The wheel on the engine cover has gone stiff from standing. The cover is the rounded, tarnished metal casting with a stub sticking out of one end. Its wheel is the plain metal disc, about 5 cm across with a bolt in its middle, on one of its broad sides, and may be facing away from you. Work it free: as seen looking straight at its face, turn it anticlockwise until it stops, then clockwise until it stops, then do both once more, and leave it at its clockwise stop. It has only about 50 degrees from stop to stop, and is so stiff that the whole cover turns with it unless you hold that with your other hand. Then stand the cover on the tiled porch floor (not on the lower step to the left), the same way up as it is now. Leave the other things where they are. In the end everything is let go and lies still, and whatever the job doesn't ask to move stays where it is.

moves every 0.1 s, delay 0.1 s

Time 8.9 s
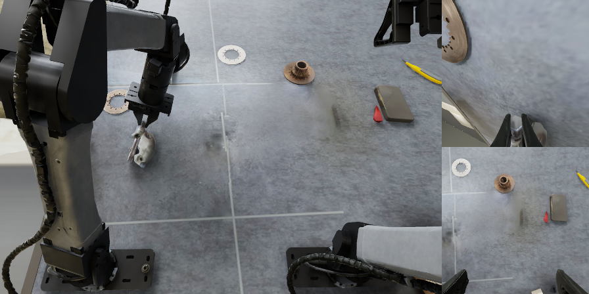C560 R570564329501588547600500498093 L452635342460590484592539491013

L513477484500517503490
L514475482500523504490
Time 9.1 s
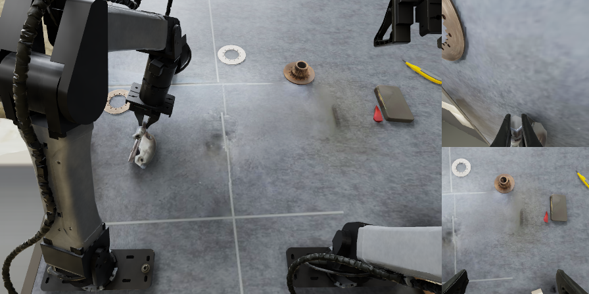C560 R570564329501588547600500498093 L454635339459590485591540486013

L514475487502527504490
L512478490503528504490
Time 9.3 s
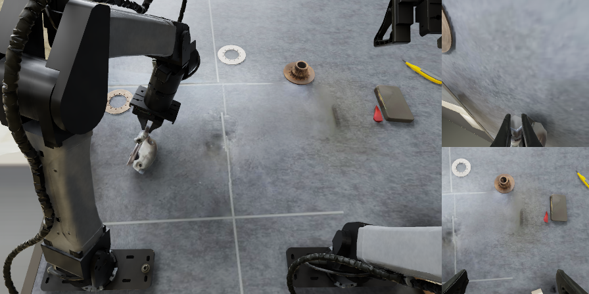C560 R570564329501588547600500498093 L456633336456589489588541474013

L511480492503529505490
R492504500499497502500 L511482493503529505490
